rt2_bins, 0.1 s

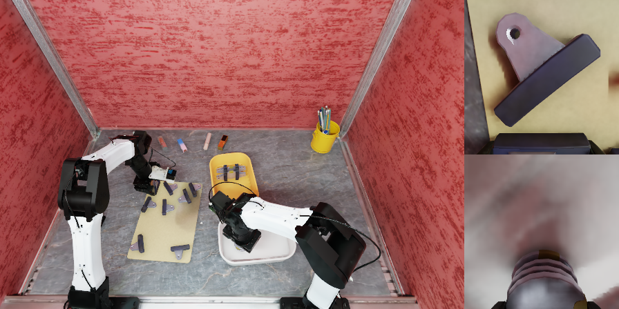R 198 -99 46, 7 -5 -100, -58 -81 0, 50. L 422 236 19, -2 -17 -99, -99 10 1, 58. Camera -128 -62 888, 63 0 -77, 0 -100 0

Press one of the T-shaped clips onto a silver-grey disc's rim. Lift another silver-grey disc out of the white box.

0 129 130 138 130 128 127 134 128 126 139 128 125 129 207
